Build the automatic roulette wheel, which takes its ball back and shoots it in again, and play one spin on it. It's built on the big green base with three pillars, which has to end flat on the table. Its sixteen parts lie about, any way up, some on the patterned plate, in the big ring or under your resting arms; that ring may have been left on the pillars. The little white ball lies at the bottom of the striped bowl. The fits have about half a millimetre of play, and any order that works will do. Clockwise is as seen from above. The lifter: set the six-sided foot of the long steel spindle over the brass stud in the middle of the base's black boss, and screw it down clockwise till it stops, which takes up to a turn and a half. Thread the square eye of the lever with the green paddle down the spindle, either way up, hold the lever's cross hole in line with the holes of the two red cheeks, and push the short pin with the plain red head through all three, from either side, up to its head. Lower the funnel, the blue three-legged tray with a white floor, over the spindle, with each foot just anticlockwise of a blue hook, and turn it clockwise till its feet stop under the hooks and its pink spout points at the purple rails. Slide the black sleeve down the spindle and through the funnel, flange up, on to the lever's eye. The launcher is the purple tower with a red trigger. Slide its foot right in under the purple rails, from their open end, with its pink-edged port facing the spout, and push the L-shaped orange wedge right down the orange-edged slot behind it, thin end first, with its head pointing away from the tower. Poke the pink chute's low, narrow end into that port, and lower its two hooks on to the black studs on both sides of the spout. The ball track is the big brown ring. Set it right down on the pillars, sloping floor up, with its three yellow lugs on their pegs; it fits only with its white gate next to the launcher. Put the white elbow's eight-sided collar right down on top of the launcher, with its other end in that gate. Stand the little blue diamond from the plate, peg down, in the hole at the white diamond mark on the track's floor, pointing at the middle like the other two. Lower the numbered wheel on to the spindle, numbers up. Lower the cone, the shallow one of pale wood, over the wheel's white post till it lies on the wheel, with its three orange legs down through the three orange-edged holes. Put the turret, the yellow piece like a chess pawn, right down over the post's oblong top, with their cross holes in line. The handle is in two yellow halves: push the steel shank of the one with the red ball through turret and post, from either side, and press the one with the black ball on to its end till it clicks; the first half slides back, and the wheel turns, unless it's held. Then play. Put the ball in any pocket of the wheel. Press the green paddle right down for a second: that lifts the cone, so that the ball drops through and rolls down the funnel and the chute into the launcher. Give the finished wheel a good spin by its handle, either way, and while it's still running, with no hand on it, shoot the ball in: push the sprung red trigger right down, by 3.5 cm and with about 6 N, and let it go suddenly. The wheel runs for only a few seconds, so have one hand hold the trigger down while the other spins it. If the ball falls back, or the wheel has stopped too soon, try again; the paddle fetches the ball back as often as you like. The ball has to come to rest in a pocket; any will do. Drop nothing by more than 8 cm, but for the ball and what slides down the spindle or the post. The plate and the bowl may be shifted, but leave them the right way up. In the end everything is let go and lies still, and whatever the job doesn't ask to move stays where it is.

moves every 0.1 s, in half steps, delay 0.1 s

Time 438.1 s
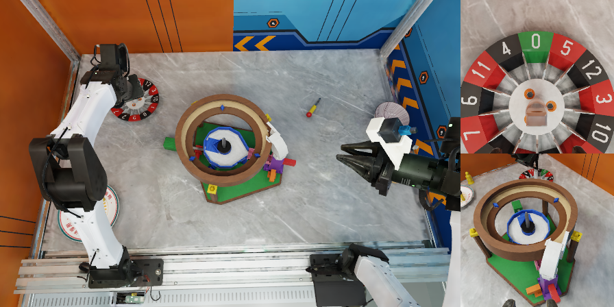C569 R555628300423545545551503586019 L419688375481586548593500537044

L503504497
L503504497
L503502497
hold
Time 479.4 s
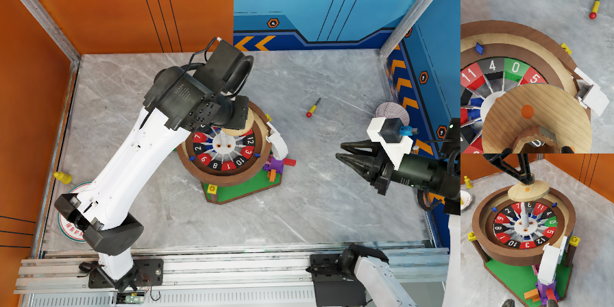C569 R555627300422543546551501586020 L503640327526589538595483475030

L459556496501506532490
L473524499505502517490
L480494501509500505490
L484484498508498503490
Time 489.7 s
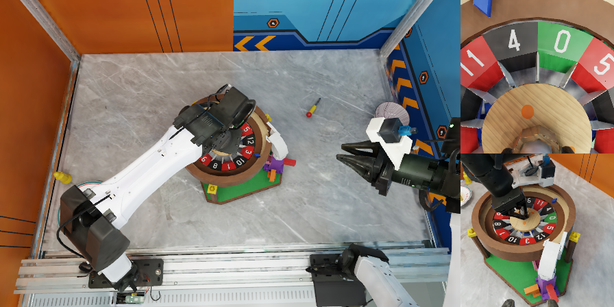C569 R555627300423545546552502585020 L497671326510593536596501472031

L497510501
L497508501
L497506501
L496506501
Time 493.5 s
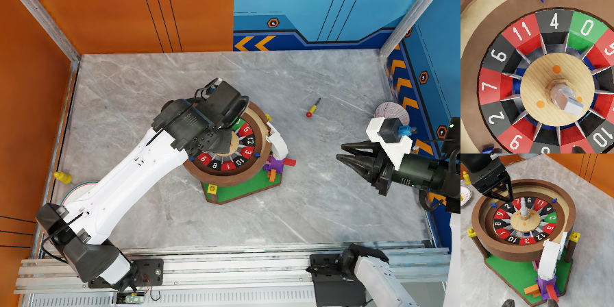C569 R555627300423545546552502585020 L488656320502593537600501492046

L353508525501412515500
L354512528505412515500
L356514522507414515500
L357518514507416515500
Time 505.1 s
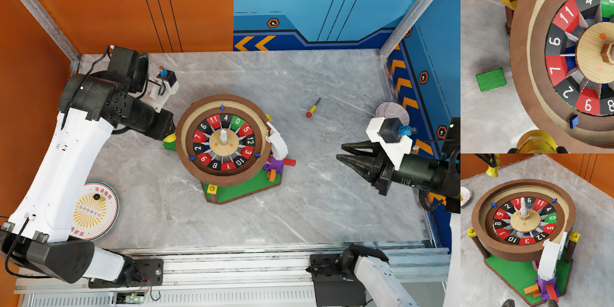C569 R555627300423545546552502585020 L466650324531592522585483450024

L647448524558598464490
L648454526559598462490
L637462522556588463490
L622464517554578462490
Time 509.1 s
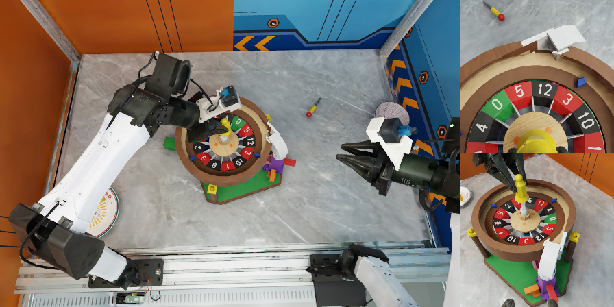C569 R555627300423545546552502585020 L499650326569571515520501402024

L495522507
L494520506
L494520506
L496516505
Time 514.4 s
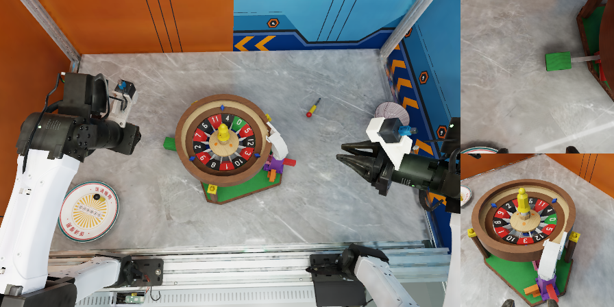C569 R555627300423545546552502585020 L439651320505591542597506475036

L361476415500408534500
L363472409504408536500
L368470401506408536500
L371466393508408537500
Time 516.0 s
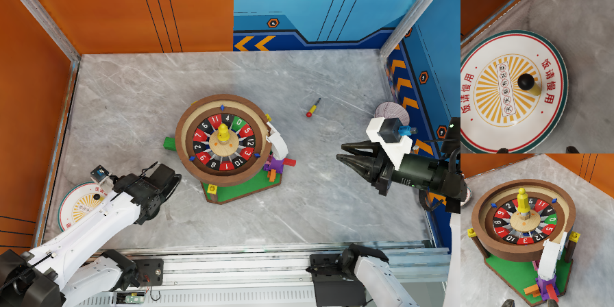C569 R555627300423545546552502585020 L421688287428565525552526581036

L463526501568482512500
L455510518554486509500
L460494528537494509500
L464488527524500511500
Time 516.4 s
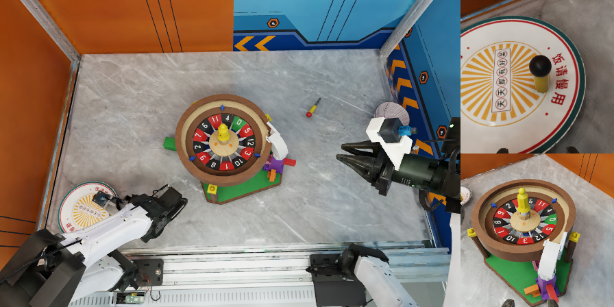C569 R555627300423545546552502585020 L417698284424556533542504590036

L477480522512506515500
L483478513504506518500
L483476505501506522500
L481476499499504521500
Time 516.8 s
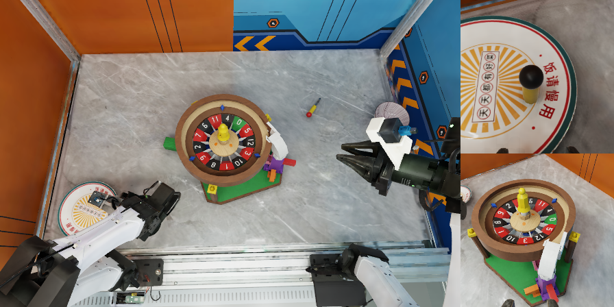C569 R555627300423545546552502585020 L416699288426556537541494591036

L480476497496504522500
L479476494496504522500
L481478493497504520500
L483482494496502516500
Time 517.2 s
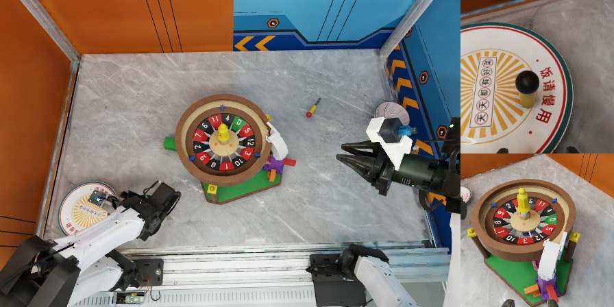C569 R555627300423545546552502585020 L415698288425553538543495590036

L488488493496500511500
L493492495498500506500
L498496499
L500500500
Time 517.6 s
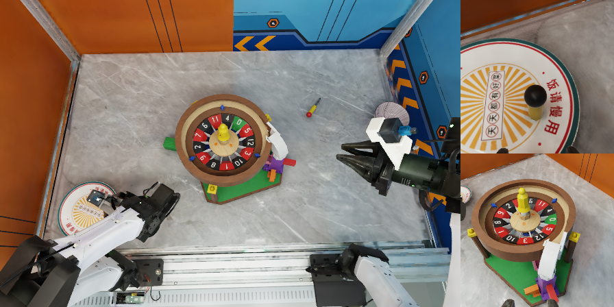C569 R555627300423545546552502585020 L413696287422549538543500590036

hold
hold
L489510507
L479518511
L472522519
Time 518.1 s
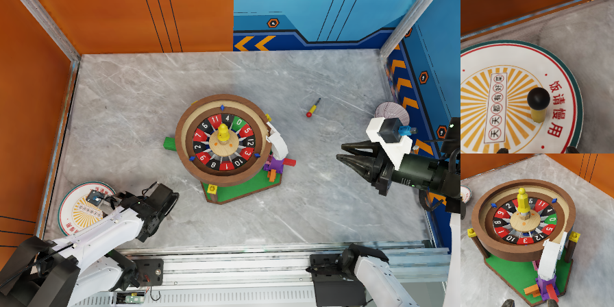C569 R555627300423545546552502585020 L411697287421549536542501591036

L479520529505506498500
L487516536507508498500
L493512538508508496500
L497508537508508496500
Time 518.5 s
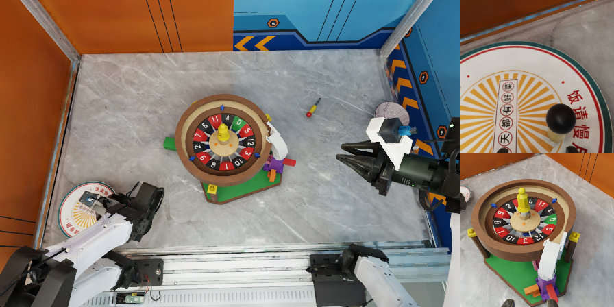C569 R555627300423545546552502585020 L406700287420549534541503591036

L498506533508506495500
L500508530508506495500
L499510527508506495500
L499512527508504495500
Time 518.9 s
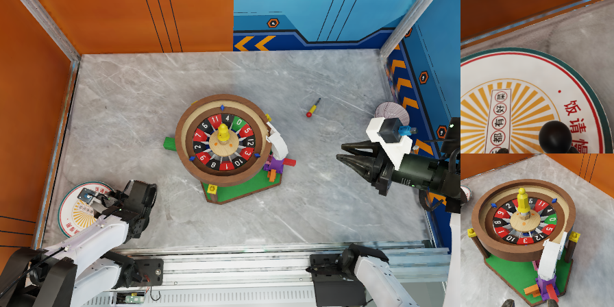C569 R555627300423545546552502585020 L403701289420548535542504591036

L501510526509504493500
L506506525509504493500
L509504522510506491500
L512504519508504490500
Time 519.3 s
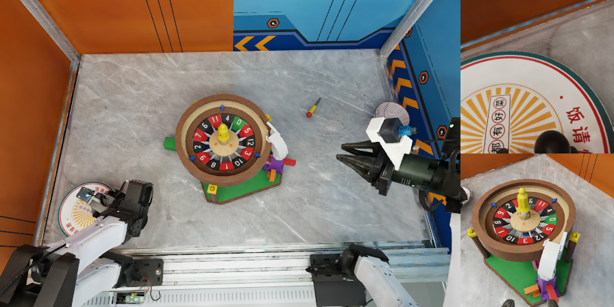C569 R555627300423545546552502585020 L402702290419548535542505591036

L511506517508504490500
L511504517508504490500
L511504517507504492500
L507502511505502493500
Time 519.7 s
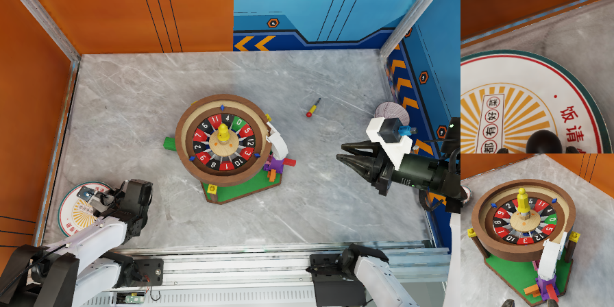C569 R555627300423545546552502585020 L402702291421549537543502590036

L504502506
hold
hold
L499498502502500501464
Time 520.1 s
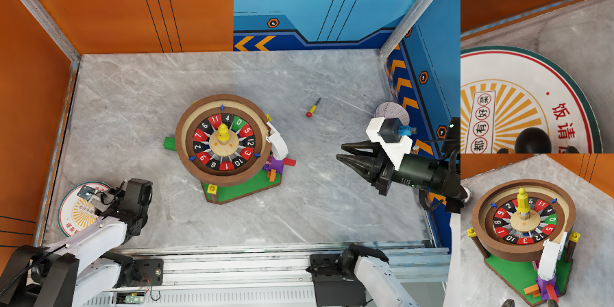C569 R555627300423545546552502585020 L403703292422550538544500590036

L500498500502500501464
L500498500501500503487
L498498499499500502487
L499500497499500502487
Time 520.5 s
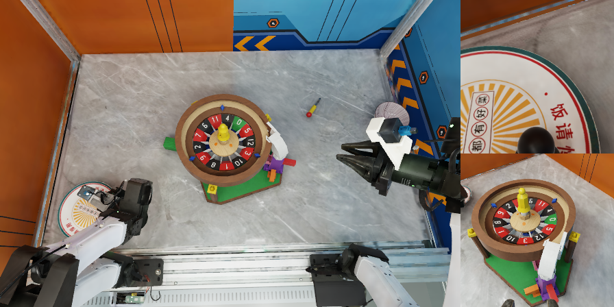C569 R555627300423545546552502585020 L403703292422550538544500590014

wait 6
L499490502
L501484503
L501466503501500498490
L505448504499500496490
L521438508498500476490
L538442506489502460490
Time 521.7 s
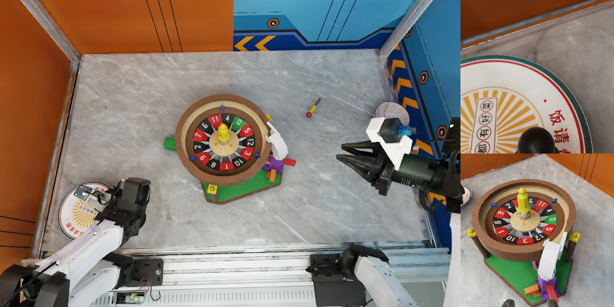C569 R555627300423545546552502585020 L404697293423550540544496590014

L567464491481504436490
L588482475473504418490
L611506459468502407490
L626516452465500402490
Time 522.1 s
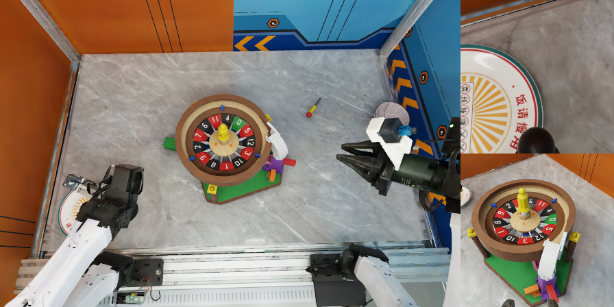C569 R555627300423545546552502585020 L412688296441569541543484589014

L637520446464494402490
L644516444463490403490
L648508443458486404490
L647500441456482405490
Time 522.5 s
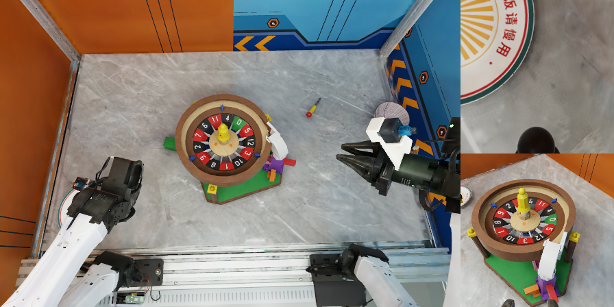C569 R555627300423545546552502585020 L430689291476593529534480592014

L643502446452476404490
L639504451450474403490
L624514462454476411490
L608516473460476417490
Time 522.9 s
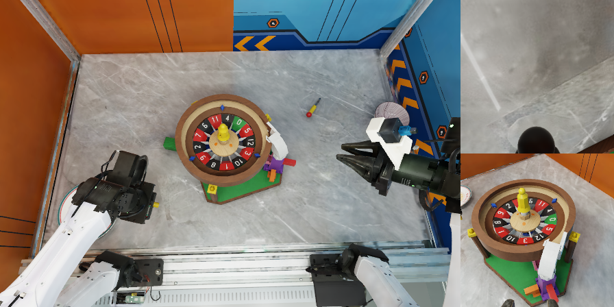C569 R555627300423545546552502585020 L448692285514599509519489598014

L579526482472482437490
L558534487480488455490
L542524496490492469490
L531516503496494477490
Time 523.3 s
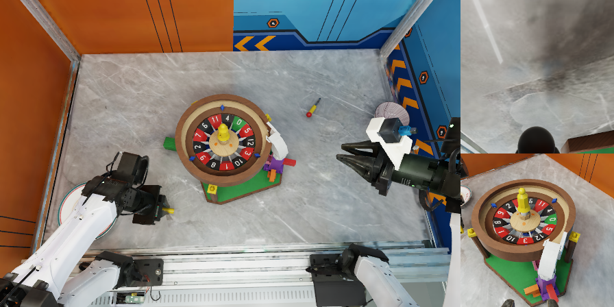C569 R555627300423545546552502585020 L456699282537593497509499600014

L524502504496494482490
L521496501495496483490
L518494496495496485490
L515492493494496487490
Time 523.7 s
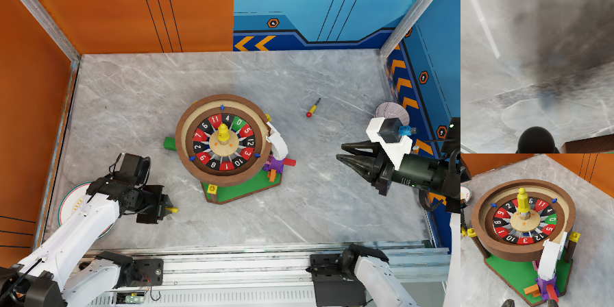C569 R555627300423545546552502585020 L458701283540592499509497600014

L514492490492496486490
L514492490491496488490
L514492492493496489490
L509496493494498494490
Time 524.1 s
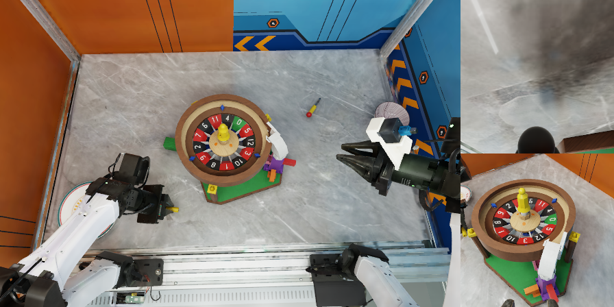C569 R555627300423545546552502585020 L458701283543590499508498600014

L505496493495498496490
L502498494
L499500496
hold
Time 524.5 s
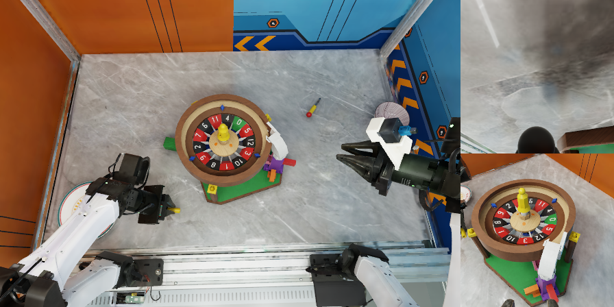C569 R555627300423545546552502585020 L460700282545589497507500600014

hold
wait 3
L500508500
L502516501500502500490
L502524501
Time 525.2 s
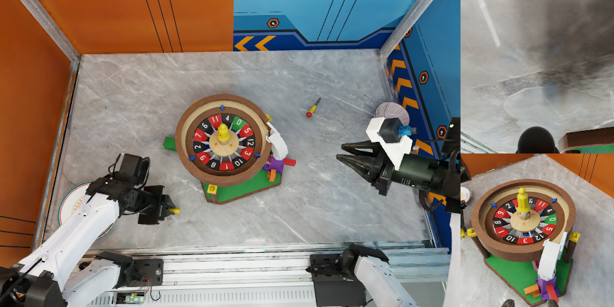C569 R555627300423545546552502585020 L460701282545589497506501600014

L503526503
L504524506506502500490
L503520510507504498490
L503516510506504500490
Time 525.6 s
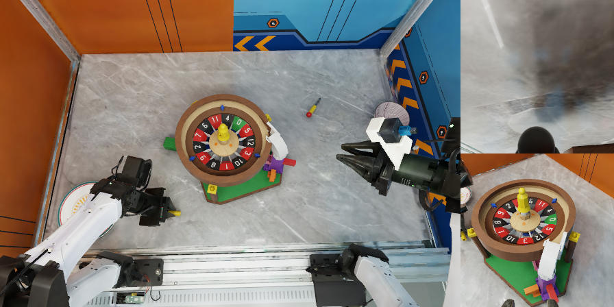C569 R555627300423545546552502585020 L459704281545589495506503600014

L503516510506504500490
L504516508506504500490
L504516506506504500490
L504512506506504500490
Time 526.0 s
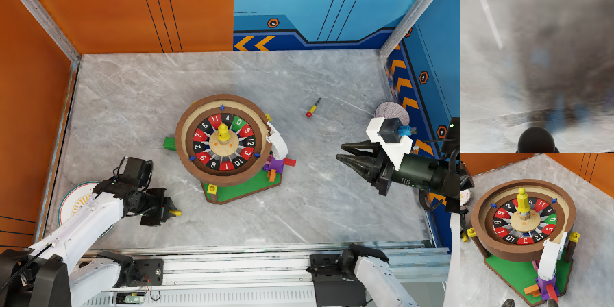C569 R555627300423545546552502585020 L459707281545589495506502600014

L504508508506504500490
L502504507504502499490
L502504505
L503504503
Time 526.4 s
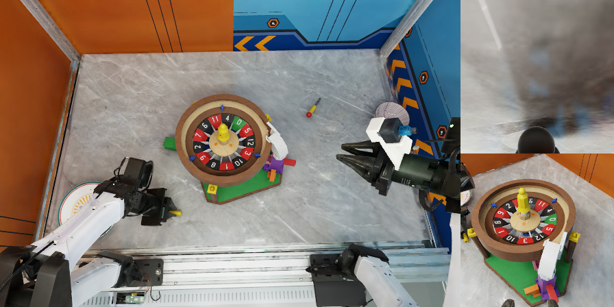C569 R555627300423545546552502585020 L459708282545589495506502600014

L503502503
L501502503
hold
L500502500502502501514
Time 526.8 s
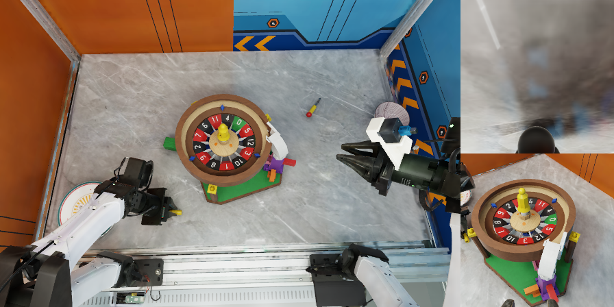C569 R555627300423545546552502585020 L460708282545589496506501600014

L500502500502502501513
L500502500502502501511
hold
hold
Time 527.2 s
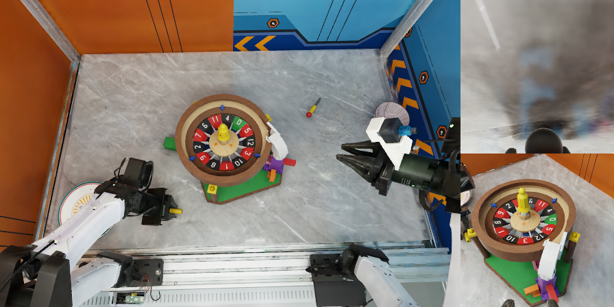C569 R555627300423545546552502585020 L460708282545589497507500600026

hold
hold
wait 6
R504504512492504499500 L494490500
R508510524484510498500 L489482500
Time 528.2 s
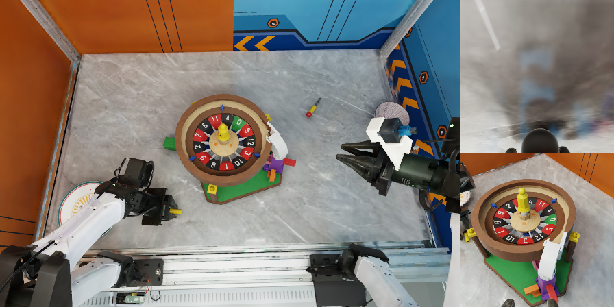C569 R555627300423545546552502585020 L460708282545589497507500600026

R519522554465522498518 L483458506505506498500
R527530578451532493518 L477436515511512493500
R536542600440542489510 L481414536528528487500
R539552608436550487500 L487404542541544481500
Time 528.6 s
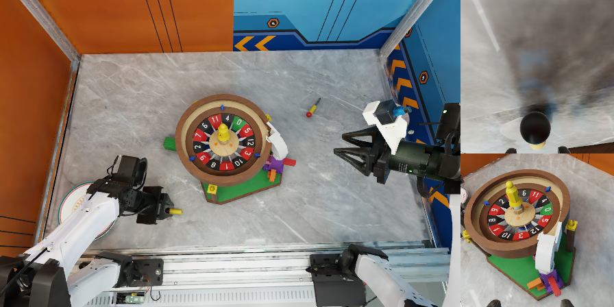C569 R557631308427553542559518579038 L457703284545589499510496599026

R542560607438556484500 L491398542552558479500
R541560604441560481500 L494394540561566478500
R540564606444564478500 L492388540571570481500
R539570608447566476500 L490386539578572484500
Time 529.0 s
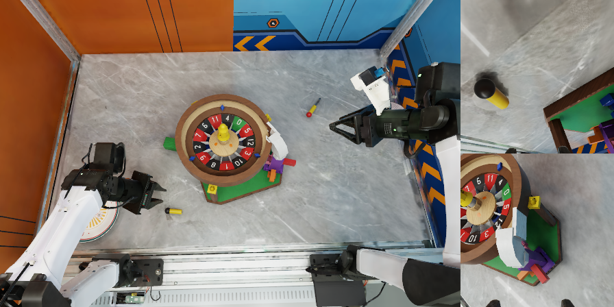C569 R561642324440571535576538553038 L453689292553584510532470590026

R538578605452570474500 L490382535583570490500
R537580603455572471500 L488382532586570493500
R536584600463572467500 L487380525590566499500
R533584602468574465500 L484378522593564502500
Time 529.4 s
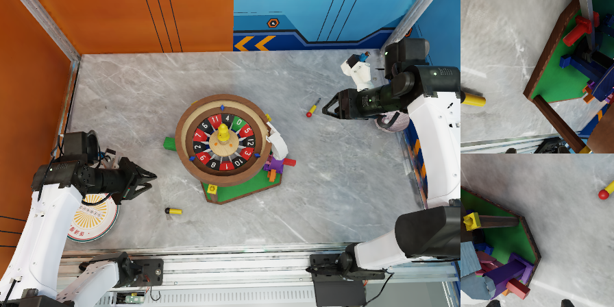C569 R564655340458587527591539516038 L449674299560577522555440559026

R533590597473576463500 L484376515593562506500
R531590596478576462500 L484374515597560510500
R528594591485578460500 L484374509599558515500
R527596589490578458500 L486374503601554520500
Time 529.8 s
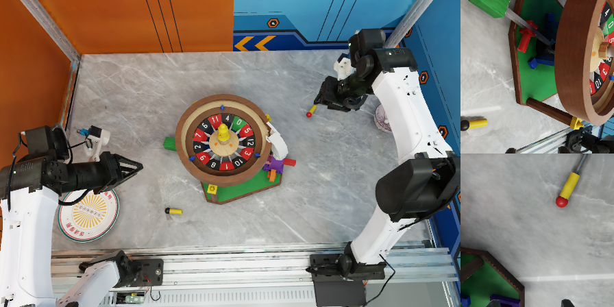C569 R566672354481596520595523479038 L444658302564568536568428514026

R525592577497570461500 L488372498602552524500
R523586570501562462500 L489370494604550530500
R526570550505544470500 L491376490601546533500
R527556542508532477500 L492382486598542534500
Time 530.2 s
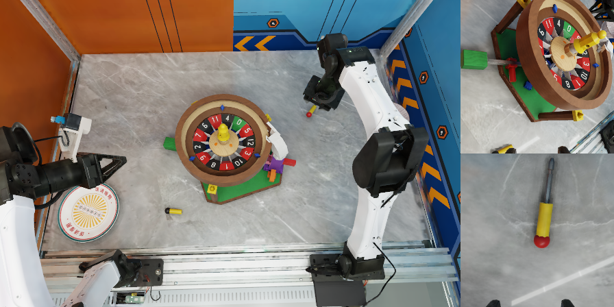C569 R567689363502599514587505451038 L440642303565558550576443468026

R526536529510518484500 L498402487581534529500
R522526523509510486500 L504418489566528522500
R519524513504506489500 L509442493546520513500
R516518508502504490500 L508456495532514505500
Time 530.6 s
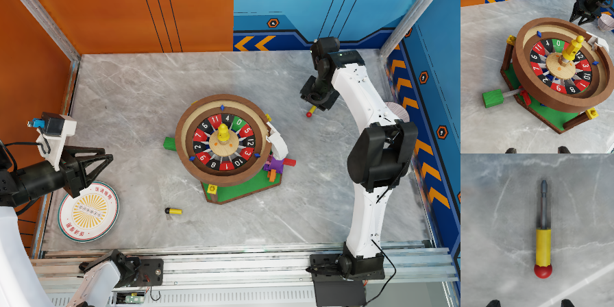C569 R568694367507598517582504444038 L438631301565549558575470442026

R518516504500504489500 L508464496523508502500
R516518502500504489500 L507466498517506500500
R516516502500504489500 L506466500516504497500
R515518501500504489500 L506466500516502497500
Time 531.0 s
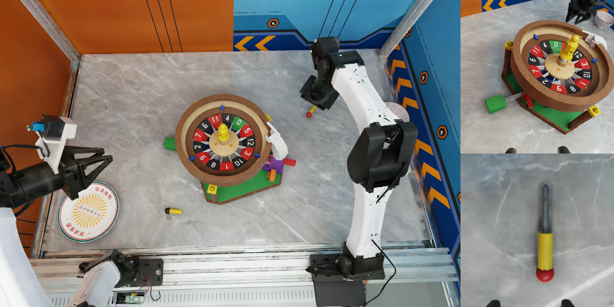C569 R568694368508598519582504443038 L438630301566548558574475437026

R513516498497502490500 L504474501512502496500
R509512499498502493500 L502482501509502499500
R504506499 L501490503
hold
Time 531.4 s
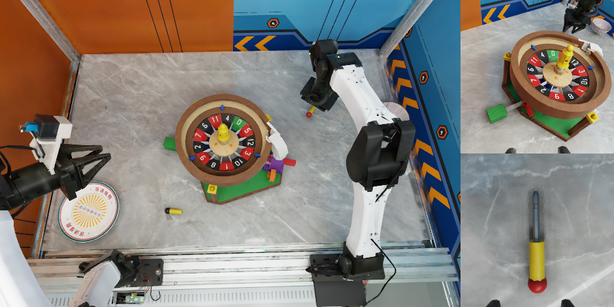C569 R570696368512598518581500442038 L439627300567544560573478435026

hold
R498496499 L499504502
R496496499 L499504502
R496496499 L497504501
R498498499 L497504501
R498498499
R498498499
R498496499
R498496499
R498496499
R498496499
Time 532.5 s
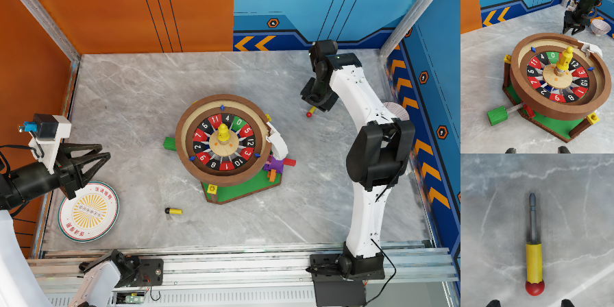C569 R571697368513598518581500442038 L439626301567543560572479434026

R498496499
R498496499
R497496501
R497494501
R497494501
R501500503
R503508503
R504518506
R504526506499498502500
R505532508
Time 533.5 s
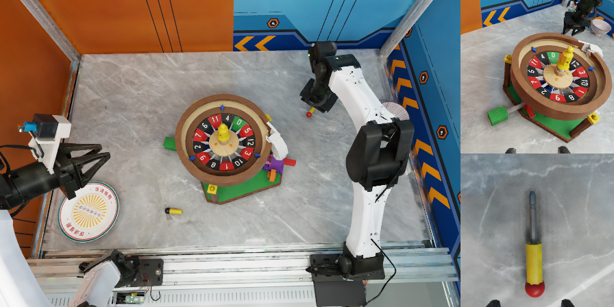C569 R570698368513598517581500442038 L439626301567543560573479434026

R505538508
R506544506
R506544506
R507544509
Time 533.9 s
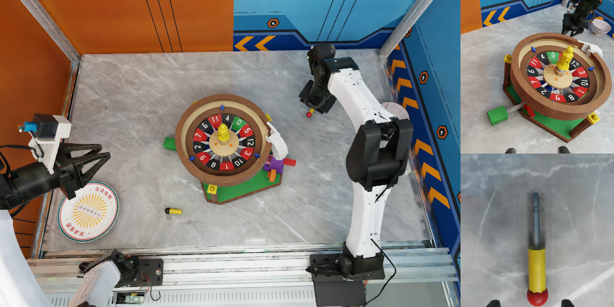C569 R570700368512597519582501442038 L439626301567543560573479434026

R506544506496498501500
R507546505494498500500
R508546503494498500500
R508544503494498500500
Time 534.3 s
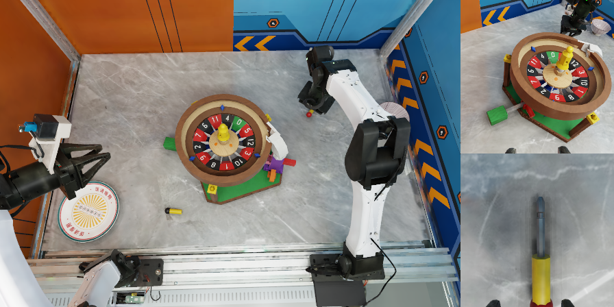C569 R570703369512597519582501443038 L439626301567543560572479434026

R508538503
R508532501
R508528501
R509526499
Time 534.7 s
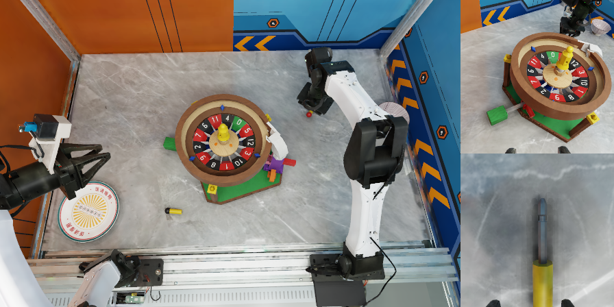C569 R570705370512597519582500443038 L439626301567543560572479434026

R509526499
R509526499
R509524499
R507516498
R502506501
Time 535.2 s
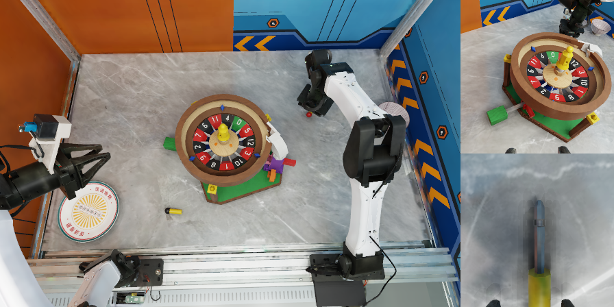C569 R571708370512598517582499443038 L439626301567543560572479434026

R500498500
hold
hold
R498498499500500500461
R498498499500500500461
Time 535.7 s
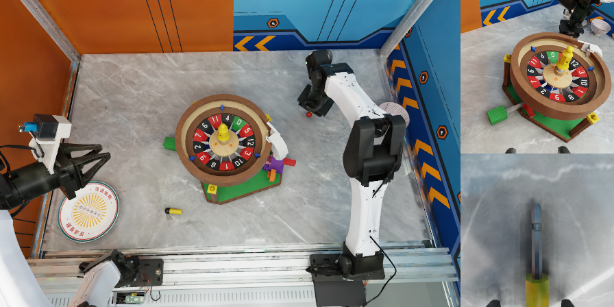C569 R571708370512598516582499443027 L439626301567543560572479434026

R498498499500500500484
R498498499500500500487
R498498499500500500487
R498498499500500500487
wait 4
R499490502 L504516499499504504500
R499480502 L508534501498510510500
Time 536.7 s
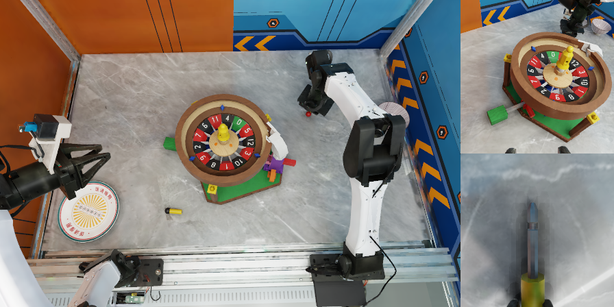C569 R571708370512598516582499443014 L439627301567544560573478435026

R500458500501498503490 L517572500496524522512
R500434500501496503490 L523598500498536535512
R499400491505482510490 L527622497499546544507
R498368482509470516490 L524632494503550550500
